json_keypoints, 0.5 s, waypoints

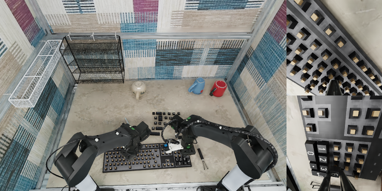R 180 -149 41, -18 -1 -98, 98 3 -18, 15. L 182 120 29, -3 1 -100, 74 -68 -3, 0. Camera -117 55 899, 63 0 -78, -2 -100 -2
{"right": {"points": [201.3, -147.3, 159.4, 162.7, -149.2, 44.4, 197.1, -148.0, 38.2]}, "left": {"points": [185.3, 118.1, 149.3, 189.5, 113.0, 29.1, 174.8, 126.5, 29.7]}}

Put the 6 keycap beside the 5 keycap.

{"right": {"points": [209.2, -147.5, 207.4, 178.3, -149.5, 91.1, 198.0, -148.7, 87.6]}, "left": {"points": [187.1, 115.5, 131.6, 193.2, 109.1, 11.5, 178.4, 122.5, 11.7]}}
